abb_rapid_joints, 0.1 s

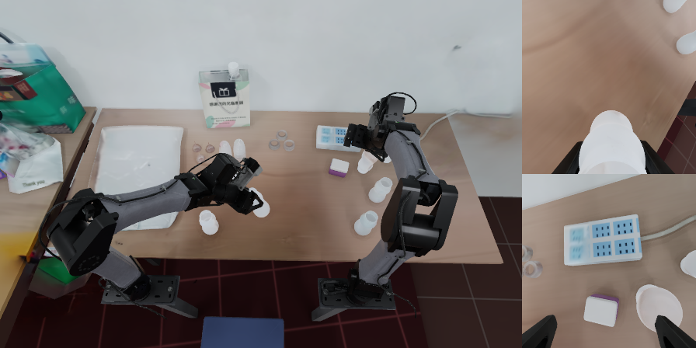R joints -9 97 78 -38 -9 7, 433 -347 157, 53 8 -84, -18 -96 -20, 91. L joints -46 91 54 -15 19 -14, 245 -13 112, 19 -64 -75, -66 -64 38, 50. Camera -134 -46 914, 51 1 -86, 2 -100 -1
T_ROB_R: MoveAbsJ [-9.0,97.5,77.7,-37.9,-8.6,6.9], vmax, fine, tool0;
T_ROB_R: g_MoveTo 91.3;
T_ROB_L: MoveAbsJ [-45.7,90.6,54.4,-14.8,18.9,-14.4], vmax, fine, tool0;
T_ROB_L: g_MoveTo 49.6;

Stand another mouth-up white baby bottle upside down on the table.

T_ROB_R: MoveAbsJ [-5.7,90.9,71.8,-36.1,-26.3,21.0], vmax, fine, tool0;
T_ROB_R: g_MoveTo 92.0;
T_ROB_L: MoveAbsJ [-38.3,86.6,50.2,-1.6,32.9,-27.8], vmax, fine, tool0;
T_ROB_L: g_MoveTo 44.0;
